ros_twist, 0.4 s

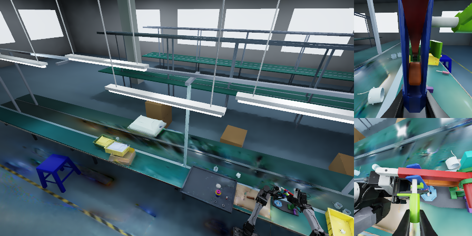R 353 -153 247, 74 20 -64, -5 -93 -36, 14. L 423 -150 152, -6 -100 7, -100 6 0, 29. Camera -861 589 1754, 80 25 -54, 30 -95 0

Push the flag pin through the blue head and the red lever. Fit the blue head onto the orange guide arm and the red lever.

right_twist: {linear: {x: 0.005, y: 0.000, z: 0.004}, angular: {x: -0.08, y: 0.00, z: -0.03}}
right_gripper: {position: 0.010}
left_twist: {linear: {x: 0.000, y: 0.000, z: 0.001}, angular: {x: 0.00, y: -0.01, z: 0.00}}
left_gripper: {position: 0.000}
